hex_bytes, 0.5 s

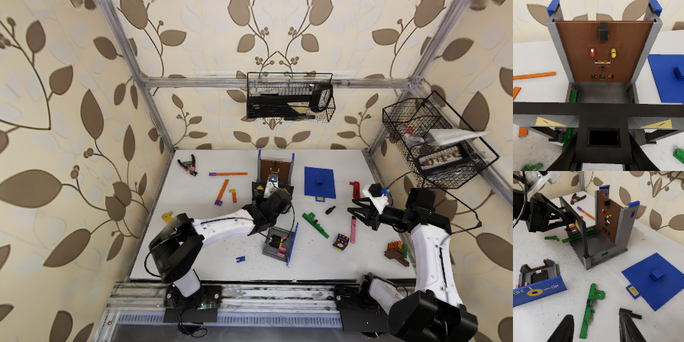R 332 648 369, -70 43 57, 64 1 77, 37. L 56 722 470, 13 51 85, 99 0 -15, 34. Camera 889, -1 78 63, 100 1 0

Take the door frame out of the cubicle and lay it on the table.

7FD8058007FC7FD7FB98982A8057D380F8187F8A7D
